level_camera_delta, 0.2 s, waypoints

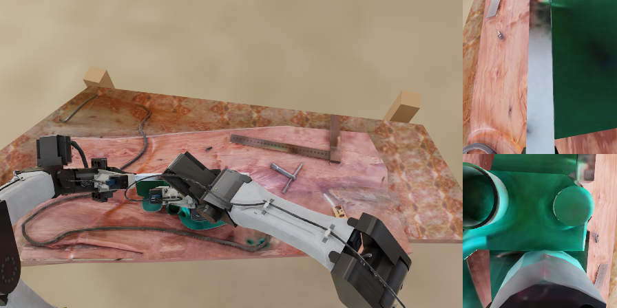R -70 767 315, -18 87 46, -4 -47 88, 54. L -252 821 372, 75 57 32, 1 48 -88, 12. Camera 893, 0 88 47, 100 0 0

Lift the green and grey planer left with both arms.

R496495498502497504482 L501504497501501494488
